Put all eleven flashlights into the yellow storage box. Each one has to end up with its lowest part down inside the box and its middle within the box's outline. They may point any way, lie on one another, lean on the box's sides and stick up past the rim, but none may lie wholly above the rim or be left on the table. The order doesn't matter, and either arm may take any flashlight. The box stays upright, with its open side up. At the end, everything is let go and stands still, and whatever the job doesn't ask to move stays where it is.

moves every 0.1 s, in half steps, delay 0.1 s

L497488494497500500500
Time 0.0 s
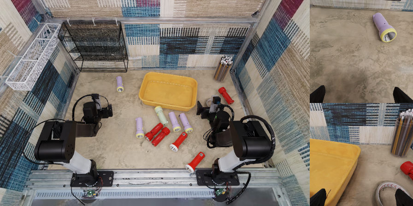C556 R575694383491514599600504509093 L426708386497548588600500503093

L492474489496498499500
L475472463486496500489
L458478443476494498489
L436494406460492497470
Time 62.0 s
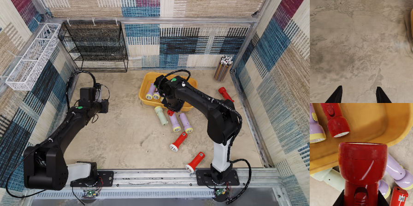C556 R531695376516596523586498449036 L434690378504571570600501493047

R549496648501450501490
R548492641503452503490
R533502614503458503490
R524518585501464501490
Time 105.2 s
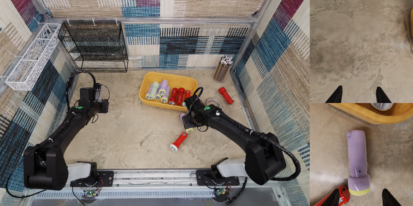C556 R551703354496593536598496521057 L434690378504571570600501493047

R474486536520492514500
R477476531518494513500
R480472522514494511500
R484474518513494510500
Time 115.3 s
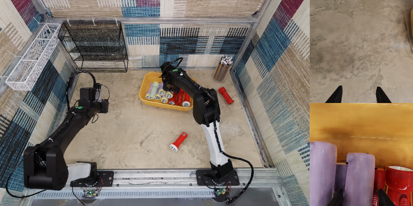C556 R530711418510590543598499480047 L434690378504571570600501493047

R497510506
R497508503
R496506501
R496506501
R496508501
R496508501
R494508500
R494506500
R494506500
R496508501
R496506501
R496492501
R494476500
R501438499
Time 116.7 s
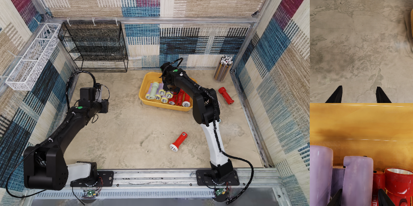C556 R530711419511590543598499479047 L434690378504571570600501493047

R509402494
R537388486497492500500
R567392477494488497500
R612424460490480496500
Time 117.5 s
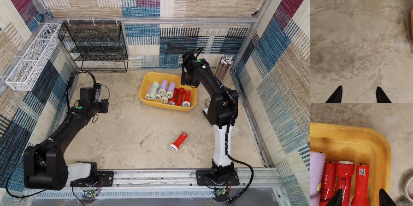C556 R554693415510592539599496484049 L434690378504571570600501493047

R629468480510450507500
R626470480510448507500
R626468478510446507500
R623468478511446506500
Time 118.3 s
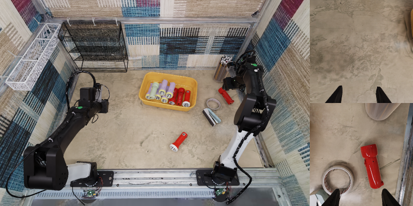C556 R612691406496591541599498515056 L434690378504571570600501493047

R521590505500462508500
R493574513503472509500
R483552517507478507500
R480520517508486506500
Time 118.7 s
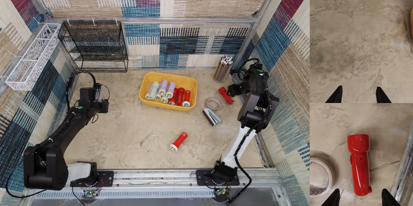C556 R620704405489593536596500528056 L434690378504571570600501493047

R481504515508488506500
R480498511507490507500
R480500505504492507500
R480500505504492507500
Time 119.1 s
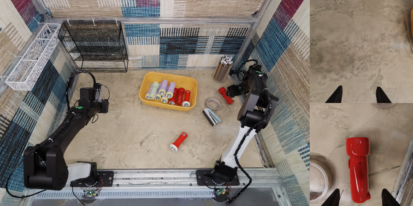C556 R620706406489592538595499530056 L434690378504571570600501493047

R479500504504494507500
R480500503504494507500
R480500503503494509500
R482498501503494509500
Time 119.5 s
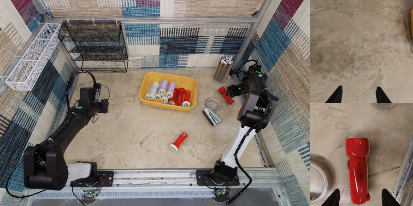C556 R620706406489592538595498530056 L434690378504571570600501493047

R480496503503494509500
R479496504503494509500
R479496504503492509500
R480496503503494509500
R483506505503492509500
R486516508503488509500
R481538512503488509500
R481556518504490507500
R480560520504492507500
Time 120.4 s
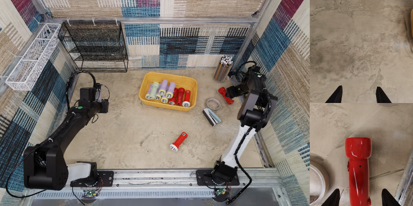C556 R620710407488592537595499532056 L434690378504571570600501493047

R477560520504494507500
R479548518506494506500
R477536517506494506500
R474526517506494506500
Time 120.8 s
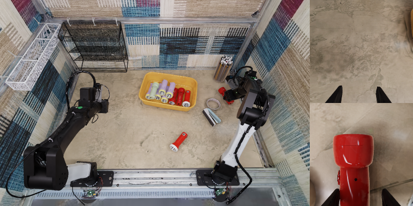C556 R620719408488592537595499532056 L434690378504571570600501493047

R474524517506494506500
R473518510504494507500
R473512507501494507500
R473510504500494508500
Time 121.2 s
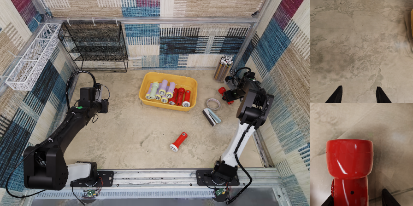C556 R620722410489591539595498533056 L434690378504571570600501493047

R473510501500494508500
R473510501500494508460
R473510501500494508460
R476510501500494508462
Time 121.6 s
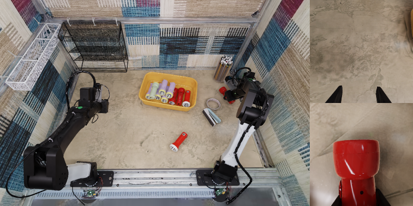C556 R620722410488591539594498533038 L434690378504571570600501493047

R475510500500494508466
R475510500498494507466
R476510501498496507466
R476510501498496507490
R476510498498496507490
R475510500498494507490
R475510500498494507490
R477510500498494507490
R476510498498494507490
R475510500498494507490
R476510501498496507490
R476510498498496507490
R477510500498494507490
R477510500498494507490
R475510500498494507490
R476510501498496507490
R477496497498496507490
R479480493498494507490
R469442485498498507490
R461406480498500507490
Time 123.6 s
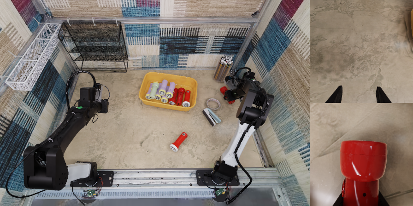C556 R620722410488591540594498533036 L434690378504571570600501493047

R432366477500506506490
R411330480506512503490
R377336491510522502490
R354366491508530500490
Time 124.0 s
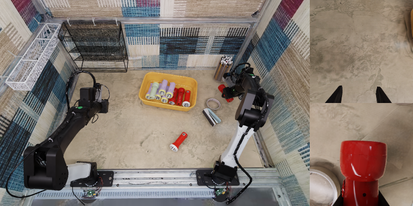C556 R613712407487592536595502531036 L434690378504571570600501493047

R340422491503538503490
R339464489499542504490
R347480495497548503490
R354474505504550501490
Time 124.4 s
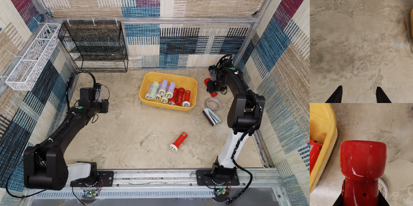C556 R583699406492592538598500519036 L434690378504571570600501493047

R358464512508552500490
R357464517511554500490
R370468521508552500490
R380482514506550500490
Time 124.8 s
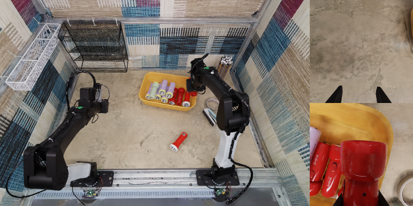C556 R555697407499592540600500501036 L434690378504571570600501493047

R414502506501544499490
R441516499501538499490
R476534498503528497490
R496546501503520497490
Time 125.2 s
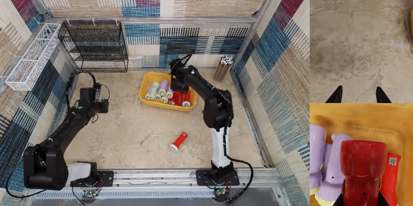C556 R538700409506592539599500485036 L434690378504571570600501493047

R504540504506512497490
R500536508507508499490
R498524513510504499490
R497516514510502499490
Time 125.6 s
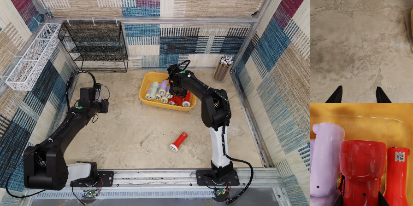C556 R538709407509593536598498479036 L434690378504571570600501493047

R497504514510502499514
R496496513508502500509
R496494510507502499508
R494496506
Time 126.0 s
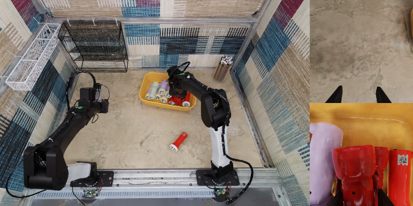C556 R538710408510592538598499478045 L434690378504571570600501493047

R496496504
R496496504
R494498503
R494496503
R494496503
R494498503
R494496503
R494498503
R494498503
R494498503
R494498503
R494498503
R494498503
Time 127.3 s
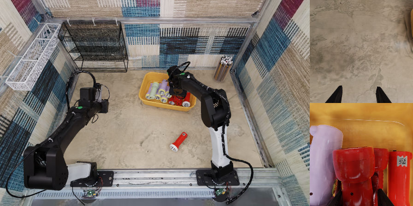C556 R539710409510591539597498478045 L434690378504571570600501493047

R493498501
R494498500
R494500500
R494500500
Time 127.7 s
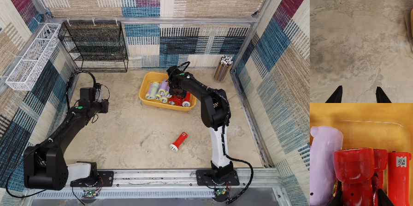C556 R539710409511591540597498477045 L434690378504571570600501493047

R494484500
R494470500
R493436490
R495402480500502503500
R495398446497508503500
R498400415497514503500
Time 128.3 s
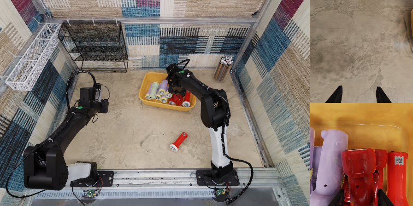C556 R537705409511591540597499477045 L434690378504571570600501493047

R502420373496522501505
R505444344496528501505
R508468328493534501508
R511476328494538503505
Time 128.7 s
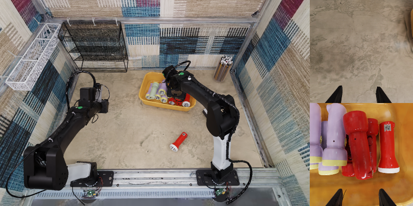C556 R534696390512592537595499470050 L434690378504571570600501493047

R511476330497540503506
R513476333497544503500
R515476332497544500500
R518480332497546500500
